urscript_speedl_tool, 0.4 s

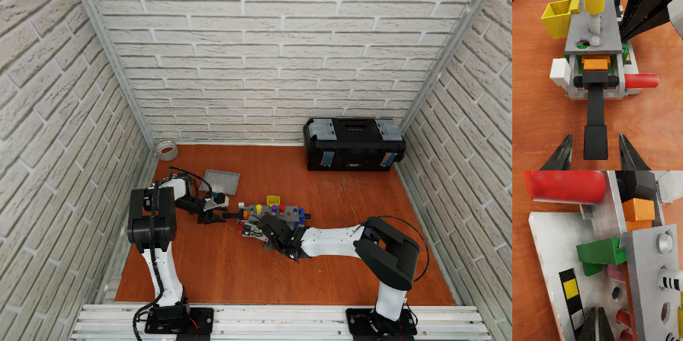R 46 856 413, -27 73 63, 18 -61 77, 3. L -116 841 458, 81 59 -1, -2 2 -100, 42. Camera 895, 1 78 62, 100 -1 0

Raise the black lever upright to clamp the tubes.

speedl(in_tool([0.000, 0.000, 0.000, 0.00, 0.01, 0.01]), a=5) # right
rq_move(247) # right
speedl(in_tool([0.000, 0.001, -0.002, 0.00, 0.00, 0.00]), a=5) # left
rq_move(139) # left
